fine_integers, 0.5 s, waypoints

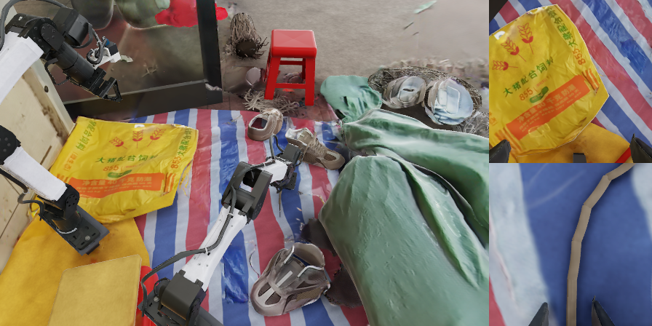R 624 -132 15, 45 20 -87, 38 -92 -2, 31. L 273 279 461, 44 1 -90, 3 -100 1, 92. Camera -107 -495 969, 55 41 -72, 60 -80 0
62438,-13239,1490,-28748,-5676,-7558,3118,27316,27912,46065,30576,538,7178,9180

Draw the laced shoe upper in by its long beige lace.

62408,-13312,1111,-28822,-5573,-7577,3048,27316,27911,46069,30575,537,7180,9180
